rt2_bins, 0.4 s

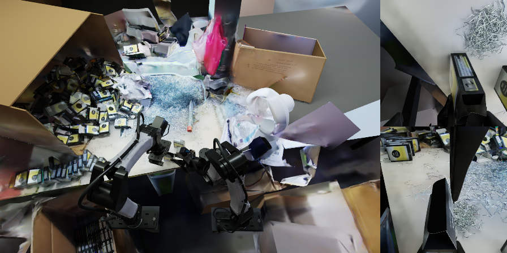R 277 70 48, 28 94 -20, 96 -29 -2, 22. L 261 112 94, 1 -17 -98, 96 -28 6, 72. Camera -92 -6 978, 51 0 -86, 2 -100 1

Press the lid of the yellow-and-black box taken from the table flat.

0 128 128 128 128 128 128 202 122 130 127 129 133 127 56
